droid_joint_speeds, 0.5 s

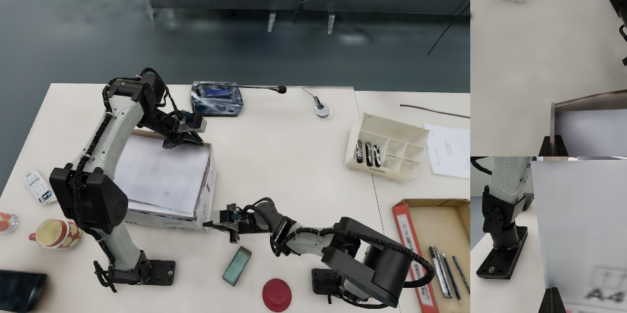R joints 60 106 33 64 -34 -3, 136 110 130, -8 99 -14, 100 7 -4, 0. L joints -6 116 107 -86 50 95, 357 145 211, -13 -76 -64, -99 15 1, 4. Camera 58 26 835, 38 2 -92, 5 -100 0

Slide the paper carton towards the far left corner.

[0.02, 0.01, 0.01, 0.00, 0.04, 0.00, 1.00, 0.01, 0.02, 0.03, -0.05, -0.01, 0.05, 1.00]
